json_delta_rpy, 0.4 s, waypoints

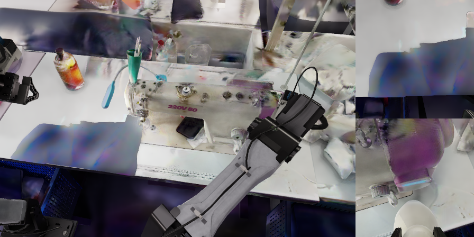R 274 -400 246, 61 -18 -77, -28 -96 0, 30. L 272 271 309, 47 0 -88, -2 -100 -1, 92. Camera -101 -206 809, 57 8 -82, 14 -99 0

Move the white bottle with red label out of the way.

{"right": {"position": {"x": -5.3, "y": 14.4, "z": -23.4}, "rotation": {"roll": 1.4, "pitch": 3.2, "yaw": -1.5}, "grip": 0.15}, "left": {"position": {"x": 0.1, "y": 0.0, "z": 0.1}}}
